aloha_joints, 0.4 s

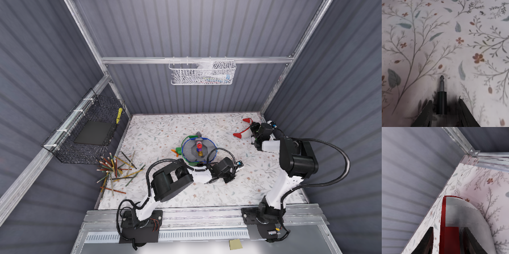R joints -11 114 55 40 4 52, 528 -413 95, 92 -24 -32, -40 -54 -74, 37. L joints -65 125 73 13 9 5, 217 -207 13, 20 -75 -63, -96 -27 2, 29. Camera -59 56 792, 64 -1 -77, -2 -100 -1
[-1.129, 2.185, 1.270, 0.221, 0.153, 0.089, 0.33, -0.189, 1.992, 0.969, 0.693, 0.067, 0.905, 0.41]

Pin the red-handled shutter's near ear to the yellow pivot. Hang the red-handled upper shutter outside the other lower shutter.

[-1.133, 2.200, 1.275, 0.240, 0.114, 0.077, 0.33, -0.185, 1.993, 0.967, 0.678, 0.084, 0.903, 0.40]
